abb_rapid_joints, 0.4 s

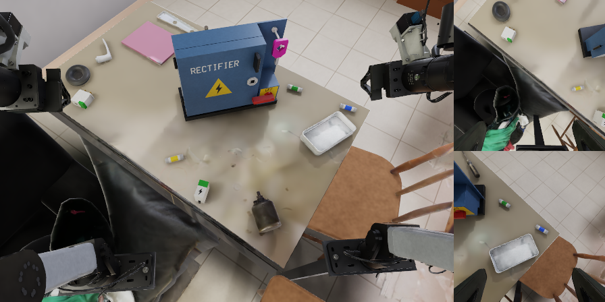R joints -4 72 76 -55 -3 -11, 329 -326 251, 62 2 -78, 11 -99 6, 92. L joints 13 76 98 -85 5 11, 266 359 304, 47 2 -88, 2 -100 -1, 92. Camera -60 53 693, 46 -5 -88, -6 -100 2
T_ROB_R: MoveAbsJ [-4.2,72.0,75.8,-55.4,-3.4,-10.6], vmax, fine, tool0;
T_ROB_R: g_MoveTo 92.2;
T_ROB_L: MoveAbsJ [13.4,75.7,98.3,-85.1,5.3,11.3], vmax, fine, tool0;
T_ROB_L: g_MoveTo 92.2;

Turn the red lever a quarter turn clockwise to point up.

T_ROB_R: MoveAbsJ [3.4,69.9,64.2,-40.0,1.6,-6.0], vmax, fine, tool0;
T_ROB_R: g_MoveTo 10.7;
